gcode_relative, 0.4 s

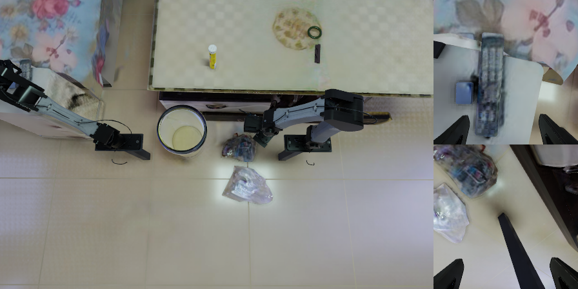R 53 -254 401, 13 -19 -97, 75 -63 23, 92. L 272 863 550, 44 5 -90, 17 -99 3, 75. Camera -222 -12 1409, 21 0 -98, 1 -100 0

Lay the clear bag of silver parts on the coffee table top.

T1 G91 G1 X-31.5 Y15.0 Z-32.1 A-0.3 B1.4 C1.8 S92.2
T2 G91 G1 X3.9 Y8.9 Z-19.4 A0.1 B-0.4 C0.6 S74.6
